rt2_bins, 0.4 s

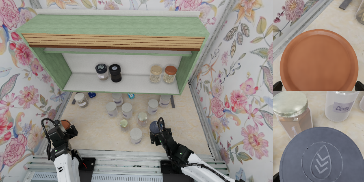R 194 -190 88, 77 27 -57, 33 -94 1, 94. L 180 428 89, 66 46 -60, 57 -82 0, 94. Camera -116 -58 891, 63 2 -78, 3 -100 0

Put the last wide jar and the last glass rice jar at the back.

0 132 130 120 128 127 128 0 135 133 118 128 129 129 0
